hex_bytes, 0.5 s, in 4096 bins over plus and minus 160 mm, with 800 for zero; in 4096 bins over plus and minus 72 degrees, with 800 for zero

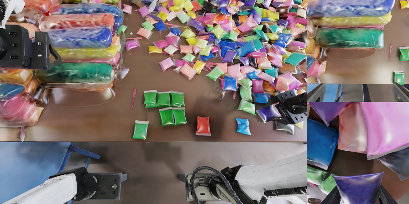R 451 507 195, -5 99 13, 36 13 -92, 50. L -263 243 221, -2 88 47, 100 2 0, 94. Camera 552, 0 90 43, 100 0 0

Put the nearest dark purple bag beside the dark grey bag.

6DE89F85D7CB72737F845800800800800800800000
